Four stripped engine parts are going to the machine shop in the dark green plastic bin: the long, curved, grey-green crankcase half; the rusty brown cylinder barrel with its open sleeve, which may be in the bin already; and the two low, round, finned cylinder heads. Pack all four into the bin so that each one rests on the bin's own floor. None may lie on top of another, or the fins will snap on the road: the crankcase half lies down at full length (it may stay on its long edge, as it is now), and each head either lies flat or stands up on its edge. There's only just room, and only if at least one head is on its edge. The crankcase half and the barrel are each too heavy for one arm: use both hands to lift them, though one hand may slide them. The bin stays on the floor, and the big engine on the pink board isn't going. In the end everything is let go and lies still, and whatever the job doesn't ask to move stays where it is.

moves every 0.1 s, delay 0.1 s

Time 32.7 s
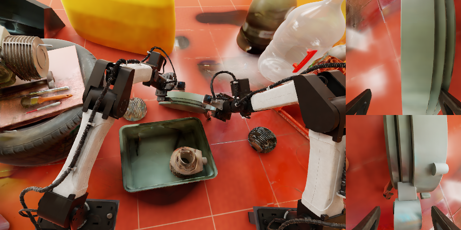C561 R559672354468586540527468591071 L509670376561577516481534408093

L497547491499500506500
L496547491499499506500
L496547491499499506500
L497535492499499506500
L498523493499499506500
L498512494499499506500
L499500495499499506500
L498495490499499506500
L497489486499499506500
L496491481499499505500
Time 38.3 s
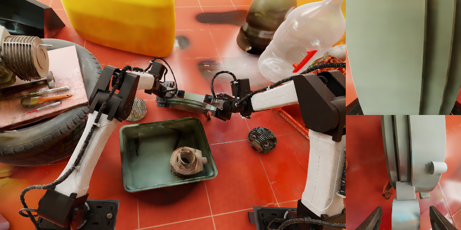C561 R559672354468586540527468591060 L508683374557581516480533408083

L500501499
hold
hold
R500500500500500500460 L501499500500500499460
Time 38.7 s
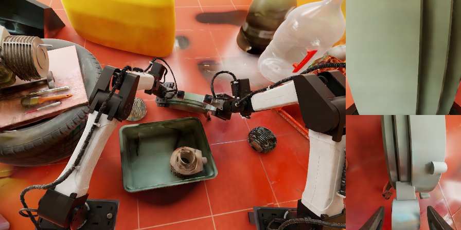C561 R559672354468586540527468591060 L508683374557581516480532408082

R500500500500500500460 L501499501500500499460
R500500500500500500460 L502497503501500499460
R499500499499500500469 L501497503501500499460
R499500499499500500469 L501497503501500499460
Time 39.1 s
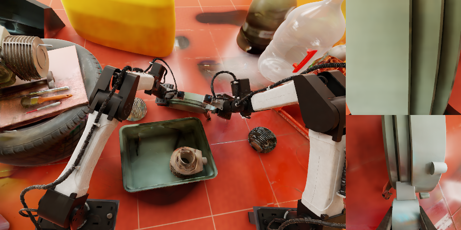C561 R559672354468586540527468591032 L508683373557581515479531407066

R499500499499500500469 L501497503
L501497503
L502497503
L502497503
L502497503
L501498503
L502497503
L502497503
L502498503
L501498503
L502498503
R526501503499507493490 L460516502496492511490
R554502506499515486490 L417535501491483523490
R551492512502514487490 L425523507494484520490
R546482518505513489490 L433509514497485517490
R545473523507513490490 L437497521500485515490
R543464529510513491490 L441485528503485513490
R542457534513513491490 L443477532505486511490
R540450539515513492490 L446469536507486509490
R539443543518513493490 L448461540509487508490
R538436548520513494490 L451452545511487506490
R537427553523512495490 L454443549513486505490
R536418558525511496490 L456434552515486503490
R538406562526510496490 L457426551516485503490
R541394566528509496490 L459418550517483503490
R543374567529506496490 L459402546516481504490
R546356570531505496490 L460388545517479504490
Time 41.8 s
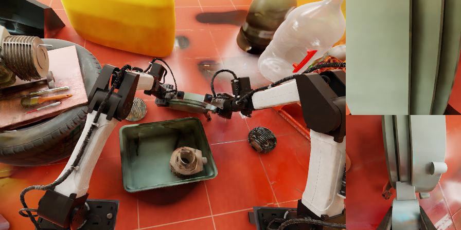C561 R559669353467587536525471592032 L508681370557581514482528406066

R548342573534504496490 L460378544518478505490
R549335572535503496490 L458375541517477506490
R548335568535503496490 L457378536516477506490
R548338560534503496490 L457384527513478506490
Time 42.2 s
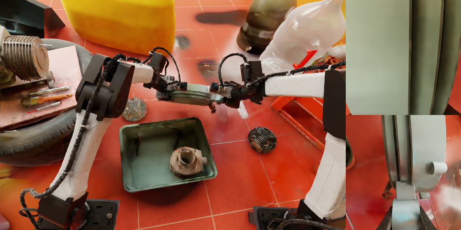C561 R561649360463585537516467593032 L509661372555580523491533406066

R539347544532502497490 L454395511512478505490
R530353531530501498490 L451403498511477505490
R517379513528502498490 L445425479510478505490
R507399504529503499490 L441443471510479505490
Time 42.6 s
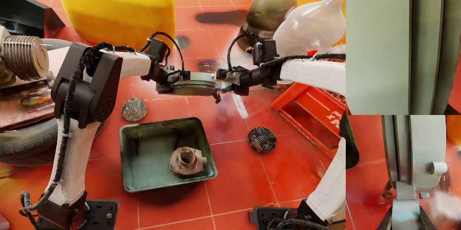C561 R560633357459585532507467594032 L506645365552581527500532405066

R500415501530505499490 L437459467511480506490
R498426501530507499490 L438470466511481506490
R495430507532506500490 L440476469513481507490
R493430512534506501490 L441476472515481507490
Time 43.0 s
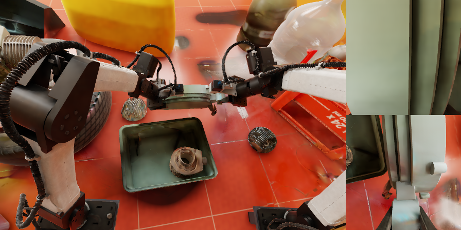C561 R551635339457587524501474596032 L497647342550583525506526404066

R490428515536506501490 L442476474516481508490
R488429517536506502490 L444478474516481508490
R488431520535507502490 L447482476515482508490
R488435521534507503490 L449486477514483508490
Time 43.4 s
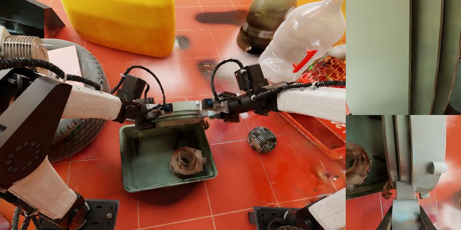C561 R542636325454586522494472596032 L487647324547583530513527405066

R491437527533508504490 L453488484513484508490
R493438532532509504490 L457489489512485509490
R499436540532510504490 L462488500512486509490
R502435546532511504490 L466487507512487509490
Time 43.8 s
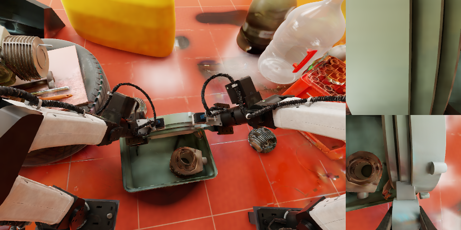C561 R536638316453586520490473596032 L481649312546583532517527405066

R506434551532512504490 L470487513512488509490
R508435553532512504490 L471487516512488509490
R509435553532512504490 L472487516511488509490
R509436553531512505490 L472487516511488509490
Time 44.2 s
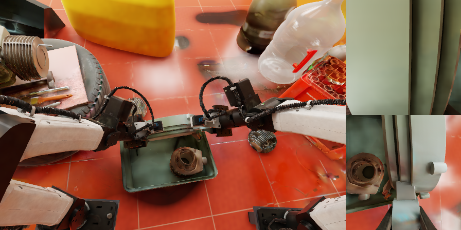C561 R535637315453586521489471595032 L481648312545583533518528406066

R509435553531512504490 L472487516511488509490
R509436552531512504490 L472488516511488509490
R509436552531512504490 L472488515510489509490
R509436552530512504490 L472488515510489509490
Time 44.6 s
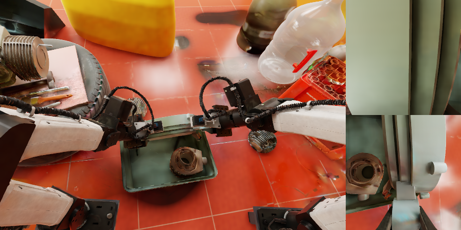C561 R535637315453586521489471595032 L481648312545582534518529406066

R515448554529514501490 L465502509506487513490
R521460555527515499490 L457516503502486517490
R521469557527515499490 L457521506503487518490
R522479559527515499490 L458525507504487518490
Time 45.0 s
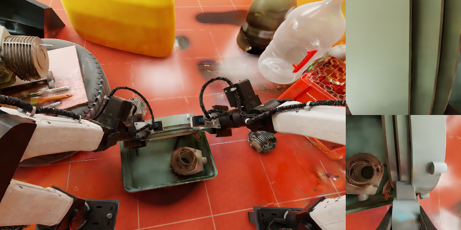C561 R535638315453585523490469595032 L481649313546582535517530406066

R521483559526515499490 L456528505503487519490
R520484558526514500490 L455528503503486518490
R521483558526514499490 L456528502504486518490
R521483559526514499490 L456528502504487518490
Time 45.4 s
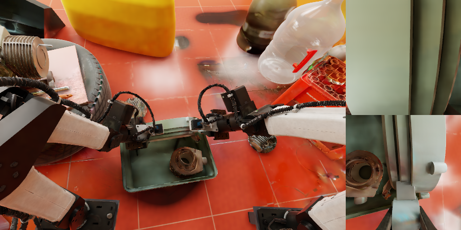C561 R535646315453585523491470595032 L481656313545583534517530406066

R522486559526514498490 L455531501503487517490
R522489559526514498490 L455533500503487518490
R522492559525514498490 L456534501503487517490
R522493559525514498490 L456534502503487517490
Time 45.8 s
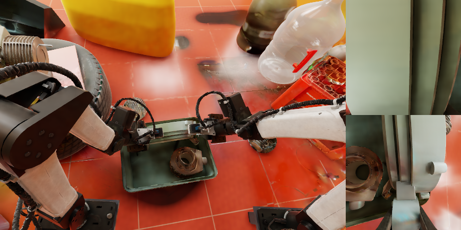C561 R535654315453585523490470595032 L481665313545583534517530406066

R522493558525514498490 L457531507504487517490
R522494558525514498490 L459529512506487517490
R522492558525514498490 L459527511505487517490
R522491558525514498490 L458526510505487517490
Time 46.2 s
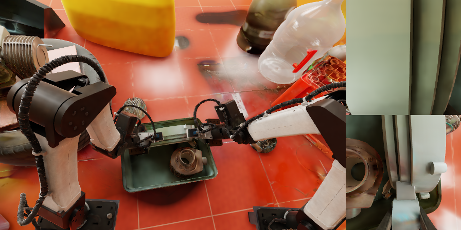C561 R535664315453585523491470595032 L481674313545583534517530406066

R520481564526514498490 L457520510505486516490
R517473569527514499490 L456516511505486516490
R517467573527514499490 L455511512504486516490
R516464576527514500490 L454509513504486516490
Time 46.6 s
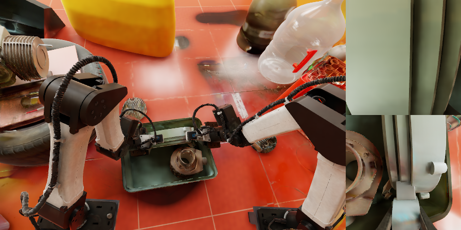C561 R536669316453585523491469595032 L481680314545583534516530406066

R516465575528514500490 L454509513504486516490
R517465575528514500490 L455510512505486516490
R515468569526513500490 L459508512505487515490
R514473563524512500490 L463507511505488514490
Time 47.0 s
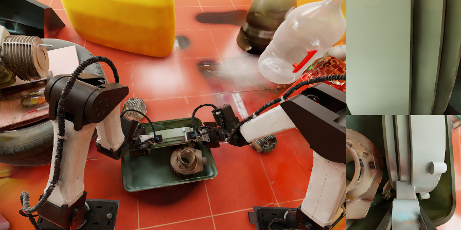C561 R535670316453585522490470595032 L481682314546582534517529406066

R512477556521510500490 L467505511504489513490
R510482550519509500490 L472505510504491512490
R508486543516507500490 L476504510504492510490
R506490535514506500490 L481504509504493508490
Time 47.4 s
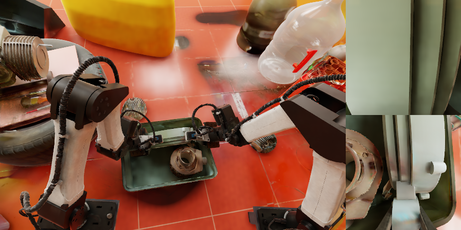C561 R535670316452585522490470595032 L481682314546582534517529406066

R505494529511505501490 L485504509504495507490
R503498521509503501490 L490503508504496505490
R501502514506502501490 L494503507504497504490
R500506508504501501490 L498502506503499502490
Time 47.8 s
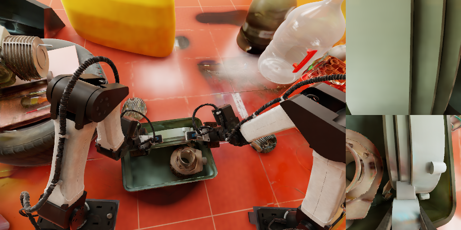C561 R535670316452585522490470595032 L481682314546582534517529406066

R501506508504501500490 L497502507503498502490
R501505509504501500490 L496502507503498503490
R501505509504501500490 L496502507503498503490
R501506509504501500490 L496502507503498503490
R501505509504501500490 L496503507503498503490
R501505509504502500490 L496502507503498503490
R501505509504502500490 L496502507504498503490
R501505509504502500490 L496502508503498503490
R501505508504501500514 L496502507503498503514
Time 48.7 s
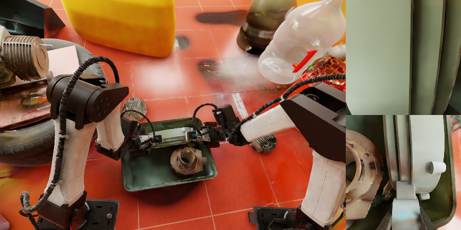C561 R535670316451585521490470595032 L481682314546582534517529406066

R501504507504501500505 L496502507503498502500
R500503505503501500520 L498501505502499502512
R500496503501501500512 L496499497500499502500
R500493502501500500516 L497498494499500501505
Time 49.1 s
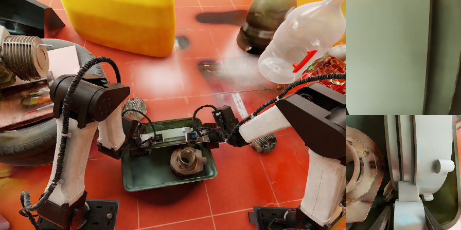C561 R535672316451585521490470595051 L482682316547581535517531406079

R500492501501500500508 L497498494499500501505
R500492501 L497498494
R500492501 L497498493
R503481498 L494490490
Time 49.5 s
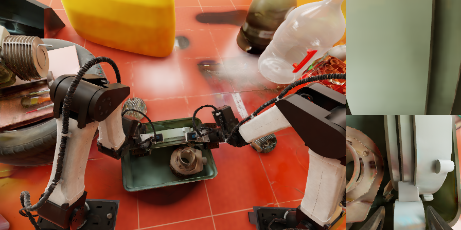C561 R535672316451585521490470595059 L482682316547581536517531407083

R507469494 L493482486
R511451489 L490468481
R514440487 L489457478
R523436486498503500500 L488450477497500502500
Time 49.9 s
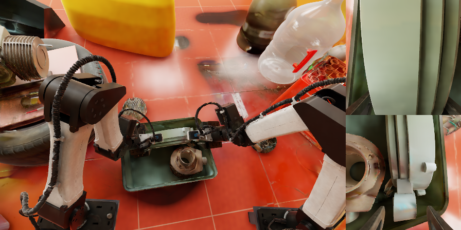C561 R536660315450583524491467594059 L481674314548580537517533407083

R531438484496505499500 L488448478496500502500
R539459482490516499500 L488454479495500503500
R543479481484525499500 L485469472491500504500
R548500481480534500500 L483491465487500506500
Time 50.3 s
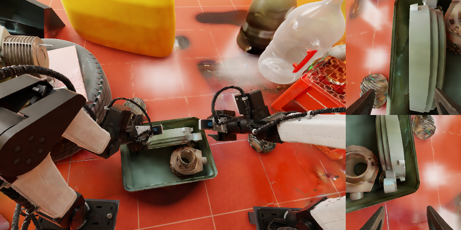C561 R544641315450582530502467594059 L482653317551574544518541410083

R554508485479539500500 L483503464486500506500
R558507490481543500500 L485509468487500505500
R558503495484544500500 L487510472489499504500
R557502496485544500500 L488509477491499504500
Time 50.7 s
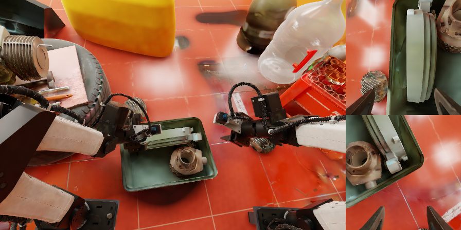C561 R559643313460587531539486591059 L480652313549578539517535408083

R556502495485544500500 L490507479493499503500
R557503494484544500500 L491506481494500503500
R557504493484544500500 L491505482495499503500
R557503492484544499500 L492505485495499502500
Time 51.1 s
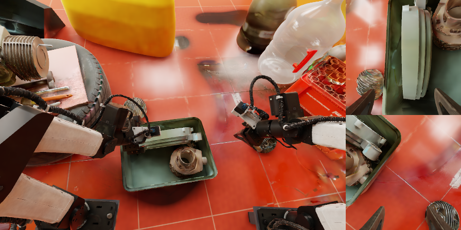C561 R575644313471590532573499568059 L479652310548580537517533407083

R556501494485544499500 L494504490496500502500
R555499497486543499500 L496503495
R555497500487544499500 L498501498
R555500498485543499500
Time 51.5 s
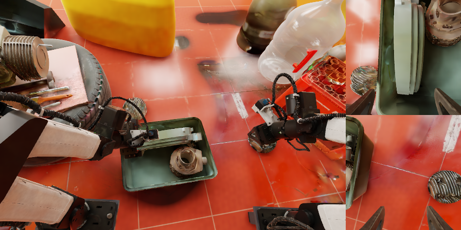C561 R591643313483594530594507532059 L477653307546582533517529406083

R555504494483543499500
R555505491482543500500 L500499502
R555504490482543500500 L500499502
R553504489482543500495 L501499502
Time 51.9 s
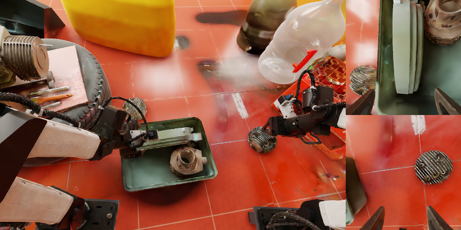C561 R606644316490597523599512490059 L477653307546582533516529406083

R551505488482543499495 L501499502
R546509487481543500500 L501499502
R543513485480543500500 L501499501
R540524485482538500500 L501499501
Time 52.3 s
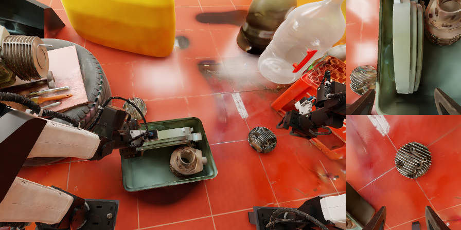C561 R621647317494599513585511449055 L477653307546582533516529406083

R538533484483534499500 L501499502
R529547484487523498500 L501499502
R522555486490514497500 L501499502
R515552492495507496500
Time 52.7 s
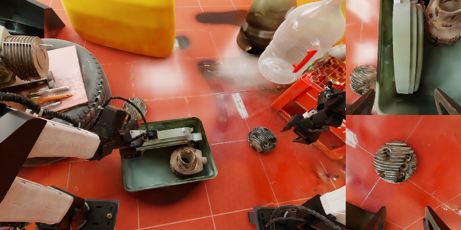C561 R629660314492600501569506428055 L477653307546582533516529406083

R512546496498504495500
R511532497499503494500
R509523496499502494500 L501499502
R509514494498502495500
